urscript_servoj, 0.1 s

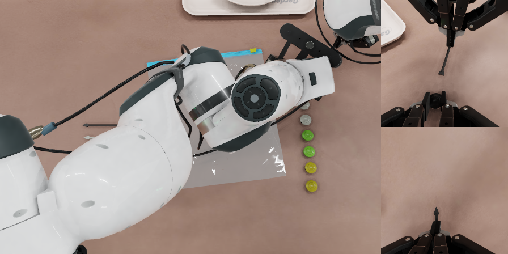R joints 51 26 -24 -125 21 148 63, 505 -282 48, 0 0 -100, -78 -63 -1, 2. L joints -87 69 31 -79 -21 174 -24, 445 -206 19, 52 -39 -76, -60 -80 0, 20. Camera -1 0 865, 35 3 -94, 3 -100 -2
servoj([0.8827, 0.4538, -0.4188, -2.1819, 0.3642, 2.5821, 1.1000]) # right
rq_move(249) # right
servoj([-1.5149, 1.1985, 0.5383, -1.3708, -0.3654, 3.0444, -0.4267]) # left
rq_move(198) # left

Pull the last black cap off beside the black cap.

servoj([0.8843, 0.4538, -0.4200, -2.1819, 0.3629, 2.5821, 1.1000]) # right
rq_move(255) # right
servoj([-1.5177, 1.1933, 0.5397, -1.3779, -0.3666, 3.0496, -0.4180]) # left
rq_move(255) # left
